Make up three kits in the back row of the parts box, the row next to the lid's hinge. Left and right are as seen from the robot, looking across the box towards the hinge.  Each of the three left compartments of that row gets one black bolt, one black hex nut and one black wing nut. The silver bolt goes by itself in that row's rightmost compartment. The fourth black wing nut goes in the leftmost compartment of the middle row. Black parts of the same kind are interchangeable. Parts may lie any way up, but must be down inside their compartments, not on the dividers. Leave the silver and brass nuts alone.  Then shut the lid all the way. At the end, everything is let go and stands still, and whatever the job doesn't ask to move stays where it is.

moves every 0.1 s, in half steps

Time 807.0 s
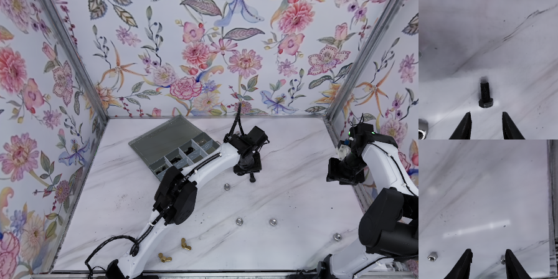C550 R607685357501599513597502475041 L535700380529592526596472496037

L500506500
L498508501
L498508499
L498506499
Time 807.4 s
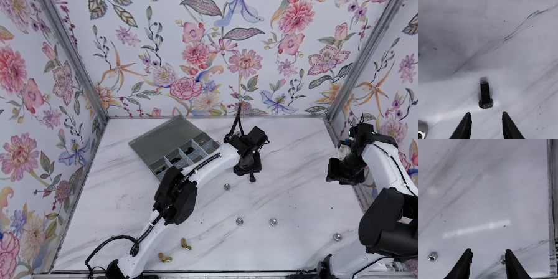C550 R607685357501599513597502475041 L535700380528592526596472496037

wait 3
L502502499
L499506498499500502500
L499508498
L498508499
L498506499
L498508499
L498508499
L498508499
L498506499
L498506499
L498506499
L498506499
L498506501
L498506501
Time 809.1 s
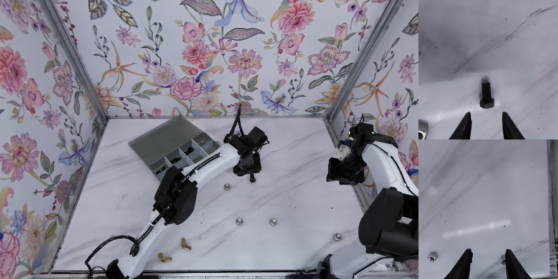C550 R607685357501599513597502475041 L535701380528593526596472496037

L500504500
hold
L502498501
L503496503
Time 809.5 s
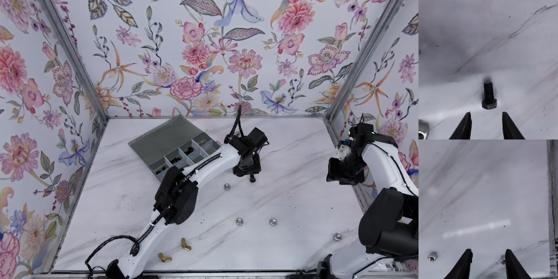C550 R607685357501599513597502475041 L534702380527593525596473496037

L503496503
L502496501
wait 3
L509522508
L519542513
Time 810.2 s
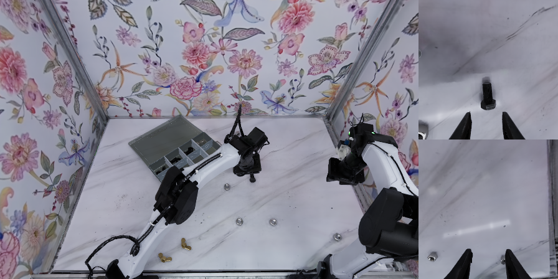C550 R607685357501599513597502475041 L535702380527593525596473496037

L522554516
L519556515
L516538512
L516518512503500495500
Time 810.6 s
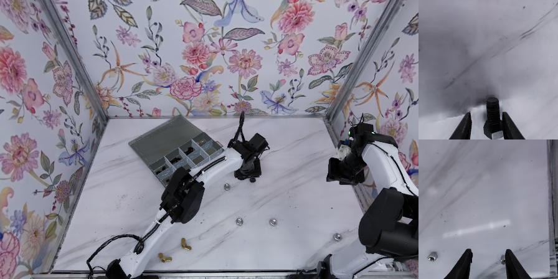C550 R607685357501599513597502475041 L536712382525594523597475497037

L516508512
L516504510
L512502507
L510500505
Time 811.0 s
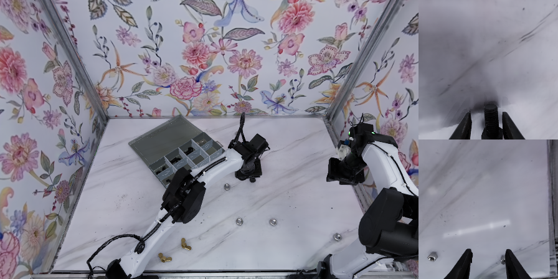C550 R607685357501599513597502475041 L537713383526594524597474496037

L507498504
L507498504
L507498504
L507500502
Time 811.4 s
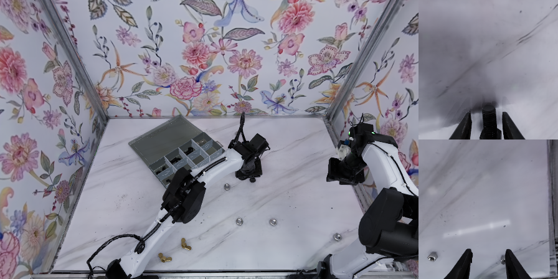C550 R607685357501599513597502475041 L538713383527593525596473496037

L504500501
hold
hold
hold
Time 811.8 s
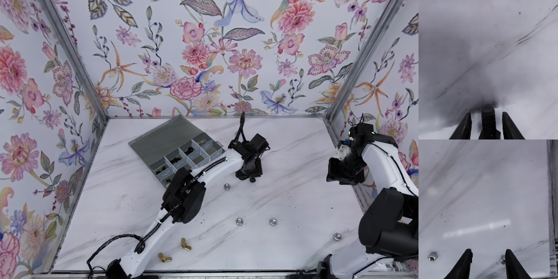C550 R607685357501599513597502475041 L538713383527593525596473496037

L502500499498500501469
L501500498498500501469
L499500496498500501486
L494502493497500503492
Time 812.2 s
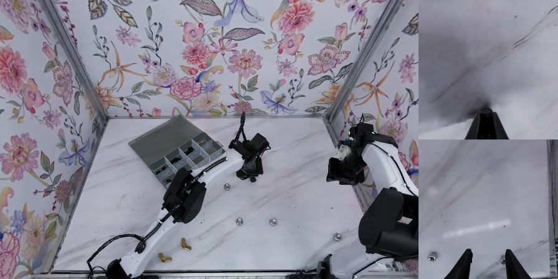C550 R607685357501599513597502475041 L539713384528593526596472496015

L494502493497502503492
L496502493497502503492
L487472485
L479444479
